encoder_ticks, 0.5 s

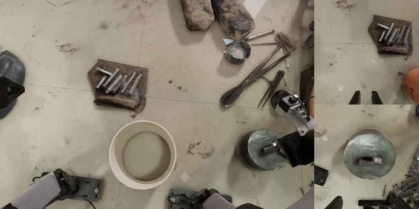R joints -44 89 88 -89 1 -72, 191 -393 202, -1 0 -100, 48 -88 0, 67. L joints 35 76 86 -84 24 30, 240 302 261, 43 -18 -89, 0 -98 20, 15. Camera 111 -59 749, 26 3 -97, 12 -99 0
1547,3061,3051,1040,2064,1225,67,2452,2908,3023,1091,2320,2388,15

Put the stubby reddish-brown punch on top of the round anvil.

1547,3062,3061,1026,2059,1227,67,2452,2908,3023,1091,2320,2388,14
